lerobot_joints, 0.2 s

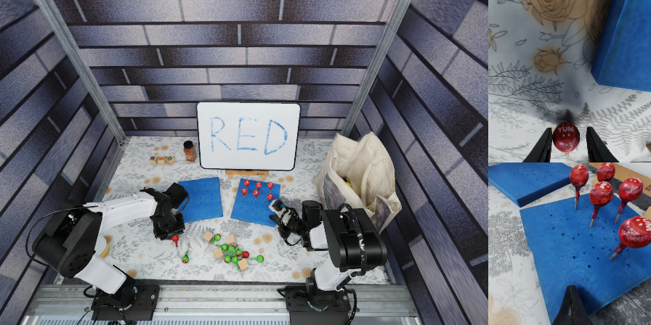R joints 2 90 12 37 -41 -33, 275 -182 31, 53 68 -51, 80 -60 4, 0. L joints -29 90 46 -47 2 -49, 205 188 23, -3 -2 -100, 34 -94 0, 35. Camera -142 -76 873, 64 0 -77, 0 -100 0
{"right_j1.pos": 2.4, "right_j2.pos": 89.8, "right_j3.pos": 11.6, "right_j4.pos": 37.1, "right_j5.pos": -41.0, "right_j6.pos": -32.6, "right_grip.pos": 0, "left_j1.pos": -28.7, "left_j2.pos": 90.0, "left_j3.pos": 46.4, "left_j4.pos": -47.2, "left_j5.pos": 1.8, "left_j6.pos": -48.6, "left_grip.pos": 37}

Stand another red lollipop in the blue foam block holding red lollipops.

{"right_j1.pos": 2.6, "right_j2.pos": 90.2, "right_j3.pos": 11.6, "right_j4.pos": 33.7, "right_j5.pos": -40.3, "right_j6.pos": -32.3, "right_grip.pos": 0, "left_j1.pos": -28.9, "left_j2.pos": 90.0, "left_j3.pos": 45.1, "left_j4.pos": -46.0, "left_j5.pos": 1.8, "left_j6.pos": -49.6, "left_grip.pos": 37}
